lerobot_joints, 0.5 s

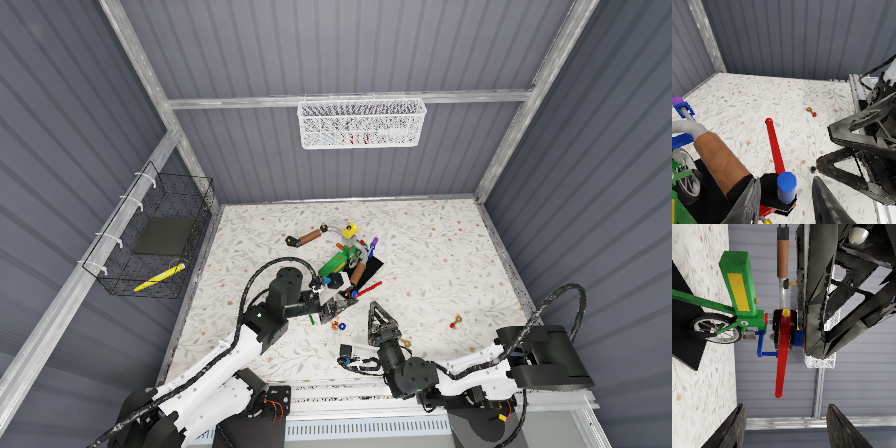R joints 90 87 23 73 75 -102, 163 -22 209, 97 25 5, -6 2 100, 56. L joints -37 56 34 3 36 15, 196 33 231, 25 -93 -27, -97 -25 -5, 37. Camera -118 74 898, 64 -1 -77, -3 -100 -1
{"right_j1.pos": 89.7, "right_j2.pos": 86.7, "right_j3.pos": 23.2, "right_j4.pos": 72.9, "right_j5.pos": 74.8, "right_j6.pos": -101.7, "right_grip.pos": 60, "left_j1.pos": -36.7, "left_j2.pos": 56.2, "left_j3.pos": 34.1, "left_j4.pos": 2.6, "left_j5.pos": 36.5, "left_j6.pos": 14.8, "left_grip.pos": 40}

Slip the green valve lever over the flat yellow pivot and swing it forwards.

{"right_j1.pos": 90.3, "right_j2.pos": 85.7, "right_j3.pos": 24.6, "right_j4.pos": 66.6, "right_j5.pos": 75.1, "right_j6.pos": -96.5, "right_grip.pos": 34, "left_j1.pos": -31.1, "left_j2.pos": 50.6, "left_j3.pos": 35.3, "left_j4.pos": -6.9, "left_j5.pos": 42.5, "left_j6.pos": 15.0, "left_grip.pos": 41}
